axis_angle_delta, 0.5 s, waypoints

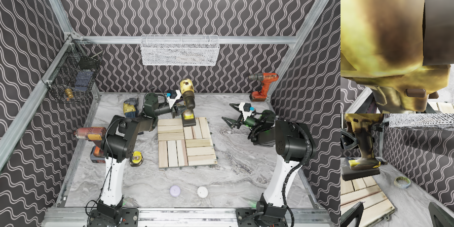R 462 -224 158, 55 83 2, 82 -55 13, 89. L 469 -8 219, 27 -96 5, -95 -27 -15, 47. Camera -134 75 876, 63 0 -78, 0 -100 0

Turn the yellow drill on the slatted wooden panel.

right position: -0.9 6.7 -1.9; rotation: 0.06 0.07 1.00 13.8; gripper: 9.0
left position: 0.3 -0.3 -6.7; rotation: 0.16 0.07 -0.99 10.0; gripper: 0.2
